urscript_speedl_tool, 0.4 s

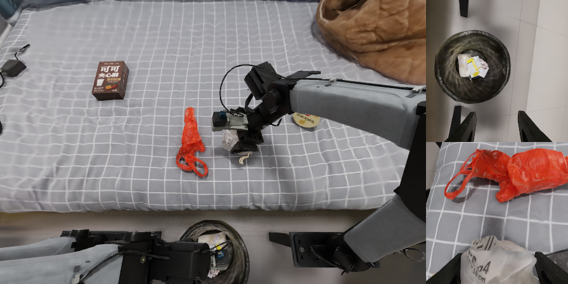R 49 502 236, -56 82 -11, -14 4 99, 80. L -52 569 -109, 35 89 -30, 10 -36 -93, 48. Camera 1113, -1 91 41, 100 1 0

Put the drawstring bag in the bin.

speedl(in_tool([0.027, -0.124, -0.032, -0.02, -0.19, 0.02]), a=5) # right
rq_move(50) # right
speedl(in_tool([0.000, 0.000, 0.000, 0.00, 0.00, 0.00]), a=5) # left
rq_move(118) # left
